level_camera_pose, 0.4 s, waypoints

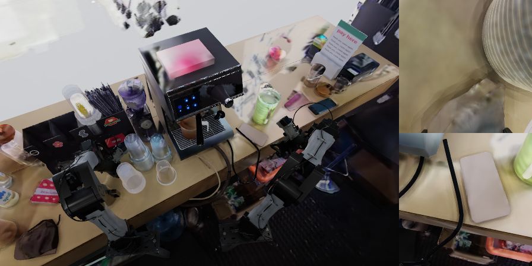R 342 793 469, -46 73 52, 76 1 65, 92. L -382 935 403, 30 91 29, 84 -10 -53, 52. Camera 959, -1 84 54, 100 1 0
R585698367454573552576501565092 L404734351530591529584490447052

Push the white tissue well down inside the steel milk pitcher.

L399715354528588540596479480050
